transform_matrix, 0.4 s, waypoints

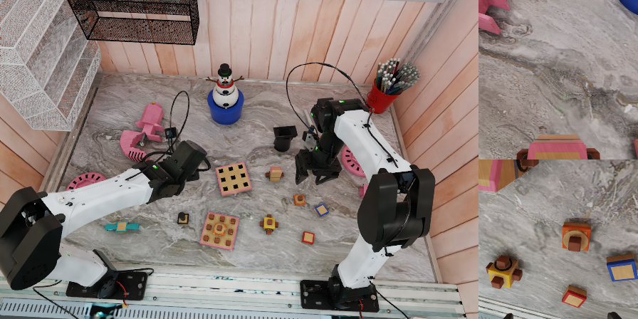R 278 -219 121, -22 18 -96, 11 -97 -20, 57. L 322 139 104, 68 8 -73, 20 -98 8, 30. Camera -91 -30 853, 50 1 -86, 4 -100 2
right matrix: 0.970 0.106 -0.218 0.278 0.146 -0.974 0.176 -0.219 -0.193 -0.202 -0.960 0.121; gripper: 0.057
left matrix: 0.703 0.203 0.681 0.322 0.201 -0.976 0.084 0.139 0.682 0.078 -0.727 0.104; gripper: 0.030

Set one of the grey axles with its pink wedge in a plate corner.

right matrix: 0.797 -0.552 -0.247 0.311 -0.301 -0.716 0.629 -0.131 -0.524 -0.427 -0.737 0.181; gripper: 0.058
left matrix: 0.401 0.247 0.882 0.293 0.490 -0.871 0.021 0.039 0.774 0.424 -0.471 0.171; gripper: 0.018
